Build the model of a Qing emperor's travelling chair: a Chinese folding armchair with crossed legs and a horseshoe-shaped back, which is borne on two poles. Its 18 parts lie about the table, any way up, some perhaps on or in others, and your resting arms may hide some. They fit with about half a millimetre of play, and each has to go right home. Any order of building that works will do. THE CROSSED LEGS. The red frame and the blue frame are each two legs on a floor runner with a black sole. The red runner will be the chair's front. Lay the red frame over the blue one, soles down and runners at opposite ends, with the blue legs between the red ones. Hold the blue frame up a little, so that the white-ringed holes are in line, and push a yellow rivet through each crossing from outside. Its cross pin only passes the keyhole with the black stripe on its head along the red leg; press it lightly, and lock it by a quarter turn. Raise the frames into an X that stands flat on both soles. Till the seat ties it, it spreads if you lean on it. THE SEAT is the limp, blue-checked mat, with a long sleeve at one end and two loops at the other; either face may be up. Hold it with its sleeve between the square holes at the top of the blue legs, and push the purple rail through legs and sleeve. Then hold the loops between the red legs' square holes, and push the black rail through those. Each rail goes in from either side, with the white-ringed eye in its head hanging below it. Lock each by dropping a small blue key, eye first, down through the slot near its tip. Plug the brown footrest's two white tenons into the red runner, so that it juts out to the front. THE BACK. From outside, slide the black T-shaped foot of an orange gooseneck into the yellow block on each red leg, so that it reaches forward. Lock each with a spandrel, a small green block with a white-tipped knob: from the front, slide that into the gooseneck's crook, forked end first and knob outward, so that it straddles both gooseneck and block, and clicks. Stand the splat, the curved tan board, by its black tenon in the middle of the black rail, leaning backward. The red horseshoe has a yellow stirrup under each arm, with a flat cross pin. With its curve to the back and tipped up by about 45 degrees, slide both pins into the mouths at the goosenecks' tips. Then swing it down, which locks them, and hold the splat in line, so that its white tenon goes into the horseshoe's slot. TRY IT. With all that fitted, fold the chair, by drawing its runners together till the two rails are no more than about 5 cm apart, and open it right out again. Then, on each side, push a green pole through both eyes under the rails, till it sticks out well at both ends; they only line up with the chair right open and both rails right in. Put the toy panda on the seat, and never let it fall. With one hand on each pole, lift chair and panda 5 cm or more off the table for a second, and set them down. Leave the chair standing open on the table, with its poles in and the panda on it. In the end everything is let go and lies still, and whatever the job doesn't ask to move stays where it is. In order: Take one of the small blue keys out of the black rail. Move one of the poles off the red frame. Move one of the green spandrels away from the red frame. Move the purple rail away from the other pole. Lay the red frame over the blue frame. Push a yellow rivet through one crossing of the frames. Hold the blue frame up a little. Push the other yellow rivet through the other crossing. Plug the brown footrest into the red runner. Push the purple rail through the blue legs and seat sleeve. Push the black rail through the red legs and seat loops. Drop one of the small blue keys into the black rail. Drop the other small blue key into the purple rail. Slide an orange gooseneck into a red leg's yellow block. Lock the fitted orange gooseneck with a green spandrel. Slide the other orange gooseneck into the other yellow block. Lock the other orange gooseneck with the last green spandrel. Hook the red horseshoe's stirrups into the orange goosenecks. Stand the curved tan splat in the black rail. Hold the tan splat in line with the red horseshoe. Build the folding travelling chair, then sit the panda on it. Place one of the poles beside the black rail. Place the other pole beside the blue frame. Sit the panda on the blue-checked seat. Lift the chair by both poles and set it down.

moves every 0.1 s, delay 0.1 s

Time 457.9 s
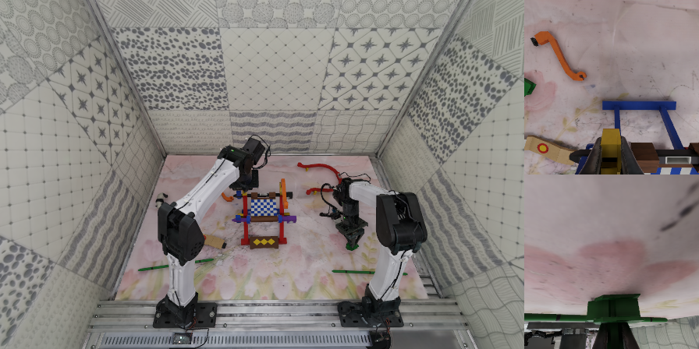C551 R590710334519587455592500539014 L484670377498594533600501503017

R499463499
R500471496
R500482493496501500490
R500490492495501500490
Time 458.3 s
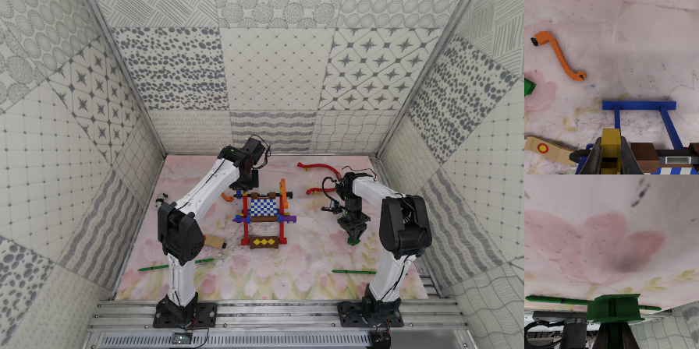C551 R590703336518589458592499539014 L484670377498594533600501503017

R500493494496501500490
R500494496
R500495498
R500496498
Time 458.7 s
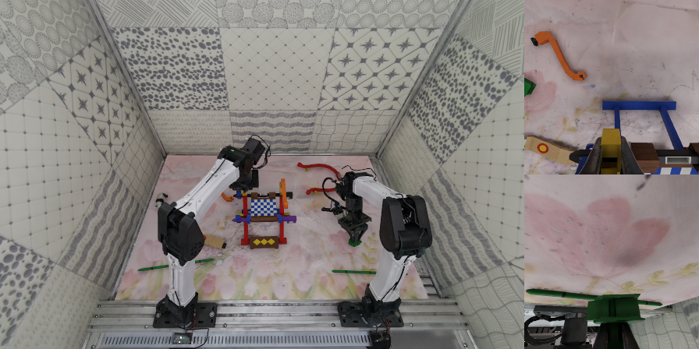C551 R590701334519588456592500539014 L484670377498594533600501503017

R500498498
hold
hold
hold
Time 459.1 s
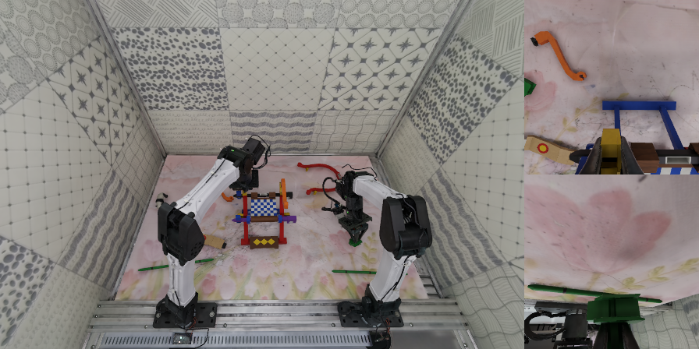C551 R590700334519587455592501539014 L484670377498594533600501503017

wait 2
R489496501504498506490
R478490502508496512490
R470485502512493518490
R465482503515491521490
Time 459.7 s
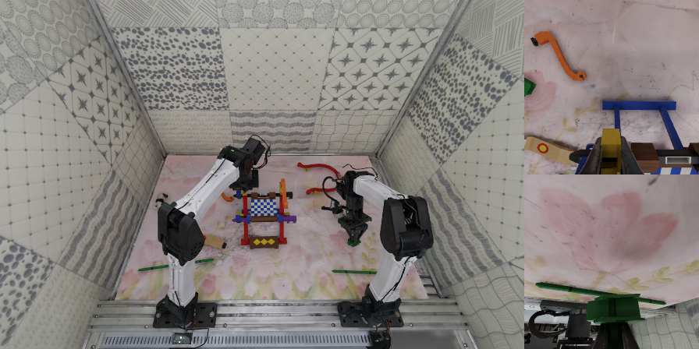C551 R587699334514589457592504539014 L484670377498594533600501503017

R463483502515490522490
R462486502514489522490
R462488502514488523490
R462488503514487523490
